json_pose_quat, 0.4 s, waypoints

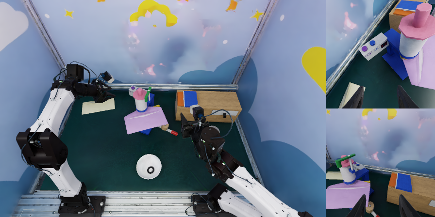R 277 -165 346, 97 25 -6, 25 -97 2, 49. L 457 204 292, 50 -63 -60, -85 -49 -19, 49. Camera -131 -47 880, 63 -2 -77, -1 -100 2
{"right": {"position": [0.277, -0.165, 0.346], "rotation": [0.081, -0.721, -0.098, -0.681], "gripper": 0.049}, "left": {"position": [0.457, 0.204, 0.292], "rotation": [0.145, 0.752, -0.483, 0.426], "gripper": 0.049}}

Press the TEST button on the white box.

{"right": {"position": [0.276, -0.165, 0.346], "rotation": [0.079, -0.722, -0.097, -0.681], "gripper": 0.050}, "left": {"position": [0.465, 0.205, 0.301], "rotation": [0.128, 0.739, -0.486, 0.448], "gripper": 0.050}}
